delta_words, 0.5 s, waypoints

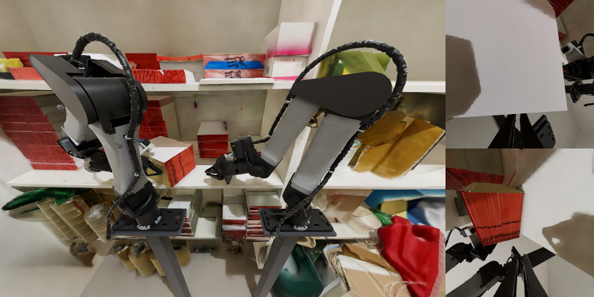R -60 349 417, -86 43 29, 41 90 -12, 10. L -250 329 390, 61 65 45, 79 -52 -32, 9. Camera 413, 0 49 87, 100 0 0

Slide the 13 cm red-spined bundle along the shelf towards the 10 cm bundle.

R right 0 tipaway 0 close 1 L right 12 up 4 away 9 tipaway 4 ccw 1 tipright 3 open 1
